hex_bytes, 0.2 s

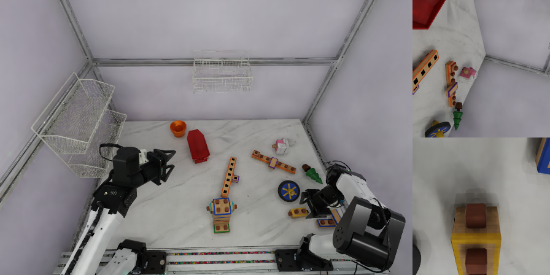R 409 815 303, -26 97 -3, 11 0 -99, 55. L -119 591 399, 58 41 71, 15 -90 40, 55. Camera 878, 0 76 65, 100 0 0

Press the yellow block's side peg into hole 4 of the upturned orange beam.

8127FC8907FA7F07FF69B800800800800800800698
